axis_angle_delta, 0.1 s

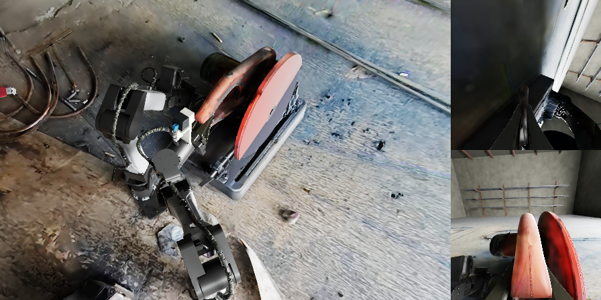R 209 131 355, 92 33 20, 34 -94 -1, 32. L 341 389 77, 78 9 -62, 59 21 78, 10. Camera -89 -385 1169, 29 42 -86, 82 -57 0

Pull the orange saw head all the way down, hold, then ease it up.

right position: -0.8 -0.4 -1.6; rotation: 0.95 -0.30 0.07 5.3; gripper: 0.0
left position: 0.0 0.0 0.0; rotation: 0.67 0.60 0.43 0.1; gripper: 0.0
